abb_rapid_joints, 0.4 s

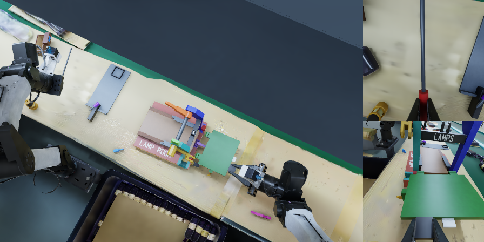R joints 23 95 31 22 -60 -44, 241 -123 83, 0 94 -33, 100 3 9, 22. L joints 37 77 50 -48 6 21, 227 535 87, 27 8 -96, 27 -96 -1, 11. Camera 64 -26 1053, 24 12 -96, 45 -89 0
T_ROB_R: MoveAbsJ [23.1,95.3,31.3,21.7,-59.7,-43.7], vmax, fine, tool0;
T_ROB_R: g_MoveTo 21.6;
T_ROB_L: MoveAbsJ [36.9,76.9,50.3,-47.8,5.9,20.5], vmax, fine, tool0;
T_ROB_L: g_MoveTo 11.2;

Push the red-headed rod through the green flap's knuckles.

T_ROB_R: MoveAbsJ [23.1,96.1,31.5,22.9,-58.6,-42.7], vmax, fine, tool0;
T_ROB_R: g_MoveTo 0.0;
T_ROB_L: MoveAbsJ [10.6,53.4,52.2,-68.4,0.5,-4.6], vmax, fine, tool0;
T_ROB_L: g_MoveTo 0.0;
